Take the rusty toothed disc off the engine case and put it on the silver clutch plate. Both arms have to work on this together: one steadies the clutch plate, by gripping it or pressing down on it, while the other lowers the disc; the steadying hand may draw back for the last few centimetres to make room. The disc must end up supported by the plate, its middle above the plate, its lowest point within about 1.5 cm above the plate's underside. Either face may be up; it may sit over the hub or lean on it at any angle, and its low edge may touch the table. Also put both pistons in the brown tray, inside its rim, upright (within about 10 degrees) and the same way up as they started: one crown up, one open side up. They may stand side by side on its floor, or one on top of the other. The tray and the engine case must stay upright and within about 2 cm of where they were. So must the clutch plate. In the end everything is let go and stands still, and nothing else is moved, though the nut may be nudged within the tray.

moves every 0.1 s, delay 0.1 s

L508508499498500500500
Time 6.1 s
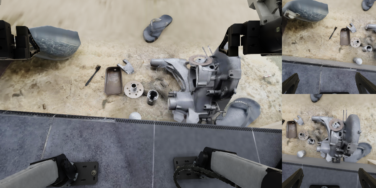C566 R563578319497589546600502502093 L432576312499588547600497507093

L516517497495501500500
L524525495493501500500
L527526494493499500500
L526525495494497501500
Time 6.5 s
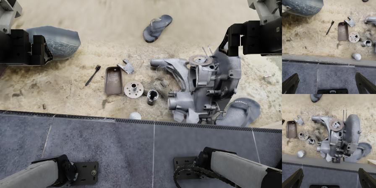C566 R563578319497589546600502502093 L440584311502592538600496503093

L526525495495497501500
L525526496494496501500
L525527496494496501500
L516517498497495501500
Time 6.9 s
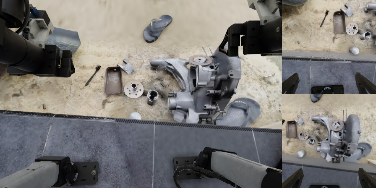C566 R563578319497589546600502502093 L450594308503596529600497501093

L516520499496495501500
L519523499495496501500
L524530498492497501500
L519524499494497501500
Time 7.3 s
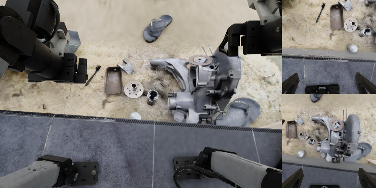C566 R563578319497589546600502502093 L457601306502597523600497501093

L518523499494496501500
L520525498494496501500
L525530497492497501500
L519525497493497501500
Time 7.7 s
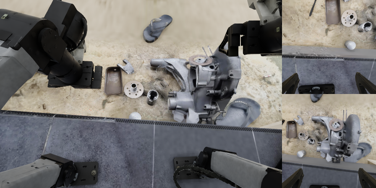C566 R563578319497589546600502502093 L465610305502599515600498501093

L519525498494497501500
L521526497494497501500
L526532495491498501500
L520526496492498501500
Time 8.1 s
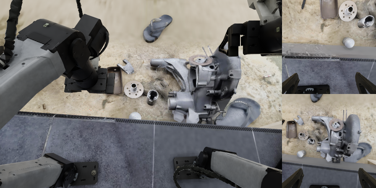C566 R563578319497589546600502502093 L472618304501600508600499500093

L519527496492498500500
L520528495492498499500
L524535493490498500500
L519529494492499500500
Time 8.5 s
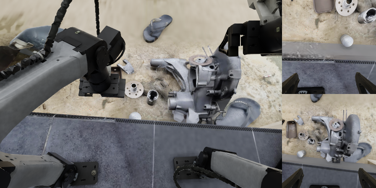C566 R563578319497589546600502502093 L479627304500600500600500500093

L519529494492498500500
L519530495492498499500
L522537494491499500500
L517530493492499500500
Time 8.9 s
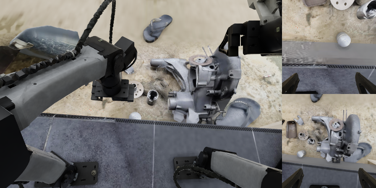C566 R563578319497589546600502502093 L485636303500600493600500500093

L516531493492499500500
L516532494492499500500
L518539493491499500500
L514531493492499501500
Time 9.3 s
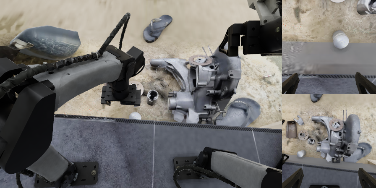C566 R563578319497589546600502502093 L490647302500599486600500499093

L514530494493499500500
L514531494492499500500
L515535494491499500500
L513530495492499500500
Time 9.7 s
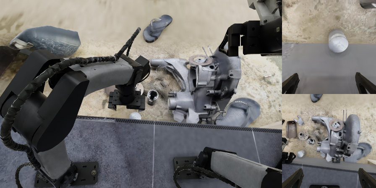C566 R563578319497589546600502502093 L494658300499598478600500498093

L513523498494499500500
L512518500496499499500
L511516499496500500500
L507515496495499500500
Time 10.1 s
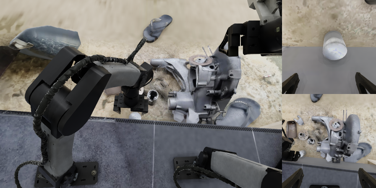C566 R563578319497589546600502502093 L498665300500597475600499498093

L505513496495499501500
L504511496496499501500
L504510496496499501500
L504509495496499501500
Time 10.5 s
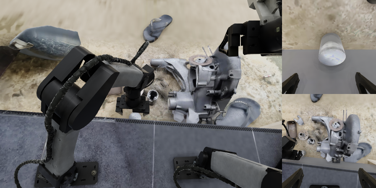C566 R563578319497589546600502502093 L499669300501596473600499498093

L504509496495499501500
L503508496496499501500
L501505496496499502500
L500503495496500502500
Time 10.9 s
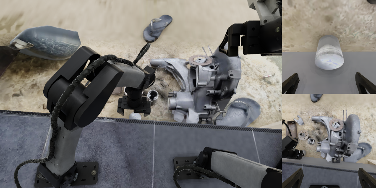C566 R563578319497589546600502502093 L500671300501596472600498498093

L499502495497500502500
L499501494496500502500
L498502493496500502500
L498501493496499502500
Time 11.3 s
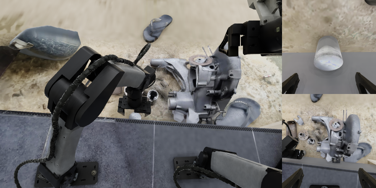C566 R563578319497589546600502502093 L501671300502596472600498498093

L497501493496499502500
L497500494497499502500
L498499496
L499499498
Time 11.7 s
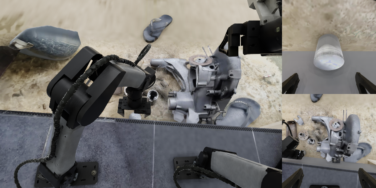C566 R563578319497589546600502502093 L500671299500595469600499499093

hold
hold
hold
hold
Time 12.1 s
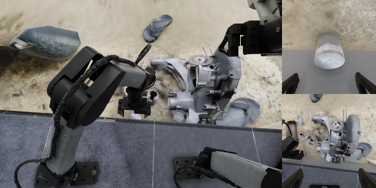C566 R563578319497589546600502502093 L500671299500595469600500499093

L501511500
L502522499
L503530500
L505531501
L505527503503501498500
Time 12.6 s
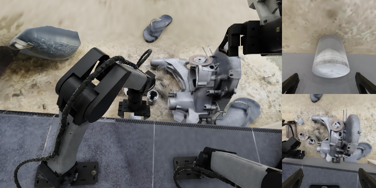C566 R563578319497589546600502502093 L500679297498594466600502499093

L505523505503501498500
L504515505503500498500
L503509505503500498500
L503503505503500498500
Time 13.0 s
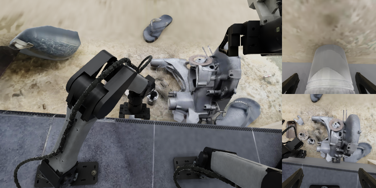C566 R563578319497589546600502502093 L500684297498594467600502499093

L503501505503500498500
L502501503
L501501503
L501501502501500499460
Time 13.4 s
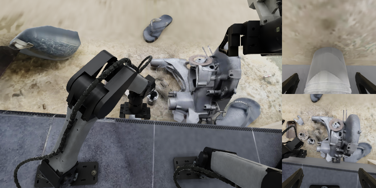C566 R563578319497589546600502502093 L501684298499595468600500499093

L500500501501500500460
L499500500500500500460
L499500500500500500460
L499500500500500500460
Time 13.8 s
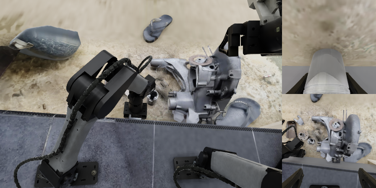C566 R563578319497589546600502502093 L501685298500595468600500499057

L499500500500500500460
L499490500
L499480500
L496465504
L494451510
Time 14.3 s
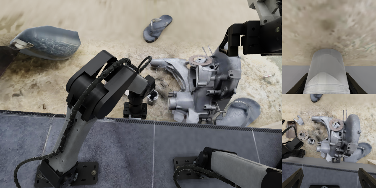C566 R563578319497589546600502502093 L501683297499595468600500499057

L496456511
L497467510
L498481505
L498487501
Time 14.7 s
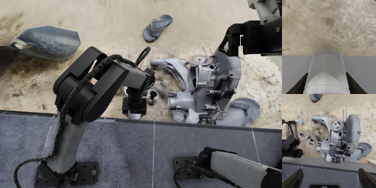C566 R563578319497589546600502502093 L500675300500595469600500500057

L499488502
L499488503
L500488504
L502490505
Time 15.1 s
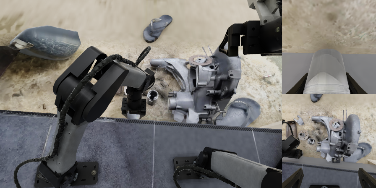C566 R563578319497589546600502502093 L499674299499594467600501499057

L502493505
L501497503
hold
hold
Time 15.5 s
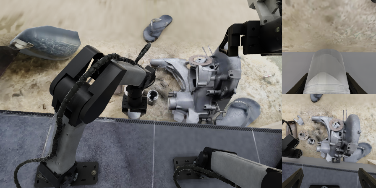C566 R563578319497589546600502502093 L500672300500595468600500498057

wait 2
L491502512
L483502525500498500490
L485502523
L481505525
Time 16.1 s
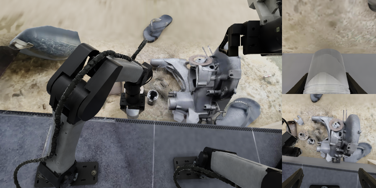C566 R563578319497589546600502502093 L497670308503596471600498502057

L478509521497500502490
L475511525496500502490
L480513517496500502490
L478513518496500503490
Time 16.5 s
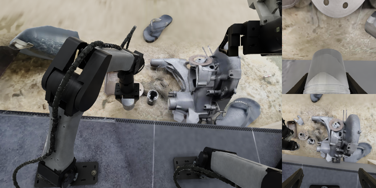C566 R563578319497589546600502502093 L491669318504596473600497505057

L477512518495501503490
L475513525495500502490
L480513517496500501490
L477513517495499502490
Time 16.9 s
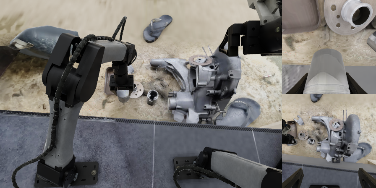C566 R563578319497589546600502502093 L485669328505596473600497507057

L478512516494500502490
L477513525495500502490
L482513516495500501490
L479516515495500502490
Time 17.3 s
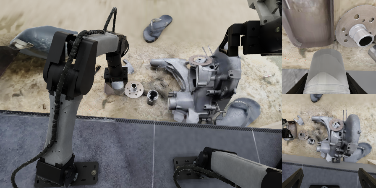C566 R563578319497589546600502502093 L479669338505596474600497509057

L478518515494500502490
L481520516494500502490
L485531508495500501490
L490541497494500502490
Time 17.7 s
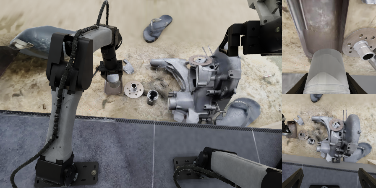C566 R563578319497589546600502502093 L473671346505596474599497511057

L497543491494501501490
L501543494495502501490
L502532498
L503522501
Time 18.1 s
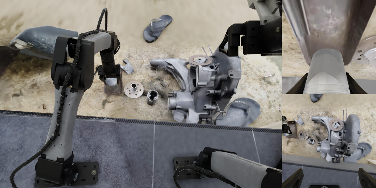C566 R563578319497589546600502502093 L471680344504595468599499510057

L503515501
L503514500
L502514500
L502515499
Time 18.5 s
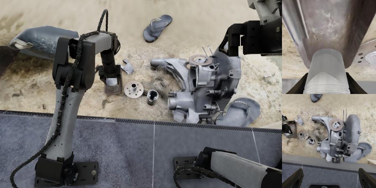C566 R563578319497589546600502502093 L471680345504595469599499510057

L502515498499500500528
L501514497499500500528
L501508498500500500524
L501505500
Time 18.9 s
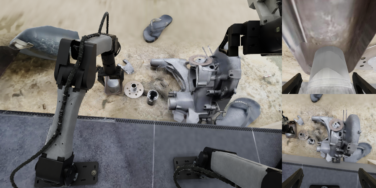C566 R563578319497589546600502502093 L471683344504595469600499510084

L500490499
L500476498
L505462496501502500509
L510449495503504499509
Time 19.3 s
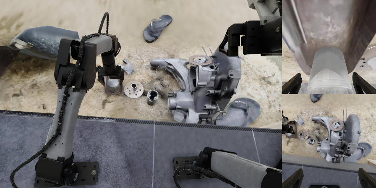C566 R563578319497589546600502502093 L471682344504595468600499510088

L510451498504504498505
L516461497508509496500
L518476494510514494500
L523488490512517493500
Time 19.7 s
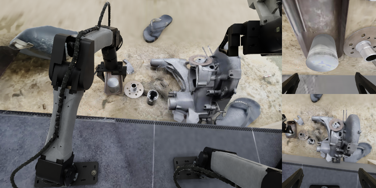C566 R563578319497589546600502502093 L475671342504596472600497502092

L530490496516520491500
R500507508498499499500 L534489504520521490500
R501514516496497499500 L536488508522521488500
R502523527493496498500 L534488510521519488500
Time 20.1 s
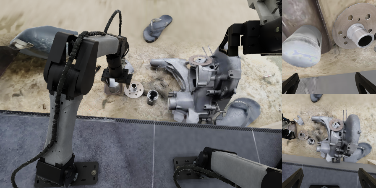C566 R563579320497589545600502503093 L482672335504598481598492481092

R502529534492494497500 L531489510520517488500
R501527534493493496500 L528489511518515489500
R502524535494493496500 L527489509517514490500
R502522535495493496500 L528487509516514490500
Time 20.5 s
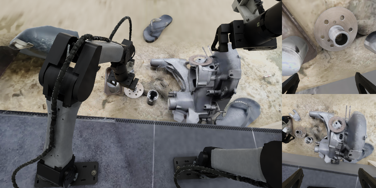C566 R564590330496594534600501507093 L489672334509599492593488464092

R502522537494492495500 L529487507516514490500
R501524537493492495500 L530486506516514489500
R501525536493492495500 L529486506516514489500
R502526534493492496500 L529485506516514489500
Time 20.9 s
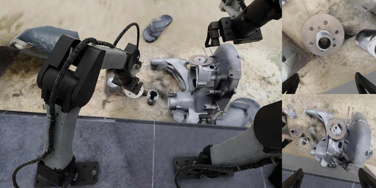C566 R564599342498597526599499514093 L495673331514599499586487450092

R502527532492492496500 L530485507517515489500
R501528532492492496500 L530485506517515489500
R500530530491491496500 L531484506516515488500
R500534524489491496500 L531484507516515488500
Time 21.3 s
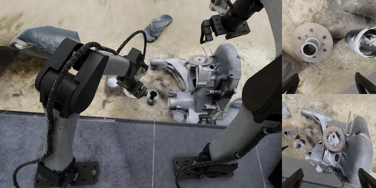C566 R566608354499598520598497520093 L500673329520598507577488438092

R500536519488491496500 L531483507516515488500
R500538515487492496500 L531483506517515488500
R500541510486492496500 L532483505517515488500
R500542506487492496500 L532482505516515488500
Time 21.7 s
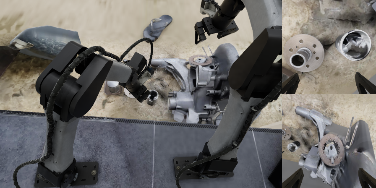C566 R566620363501599512596496527093 L506674327528595512567490426092

R500540502487492496500 L531481506516514488500
R499531499489493497500 L526481508514512489500
R499524499491494497500 L526483506511509490500
R498521496492495498500 L526484506509506491500
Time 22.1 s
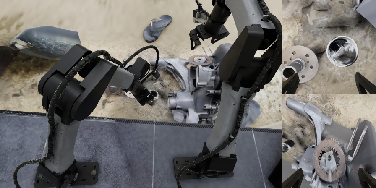C566 R567631366503600504594495533093 L511674327534593517558493419092

R499519494492495498500 L526487504508504492500
R498519494492496499500 L523489502507503493500
R498518495493496499500 L520491503506502494500
R498516495493496499500 L516493503505501494500
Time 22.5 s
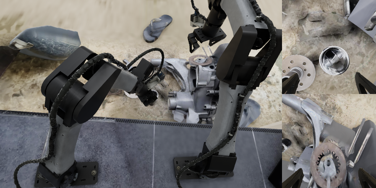C566 R567636366504600500594496535093 L516673326537591519554495416092

R498514495494496499500 L514495503504501495500
R498513496494497499500 L513496503504500495500
R498514495494497499500 L513498502503500496500
R497512495494497499500 L512498502503500496500
